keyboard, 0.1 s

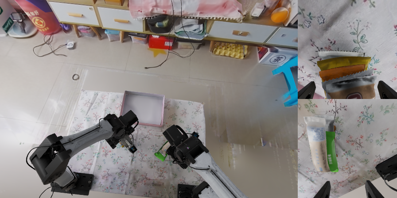R 140 782 69, 0 100 0, 73 0 -69, 54. L -133 883 173, -2 100 -1, -74 -2 -67, 93. Camera 920, 1 91 41, 100 -2 0

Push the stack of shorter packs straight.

R> x1 L> d1 f2 w1 x5
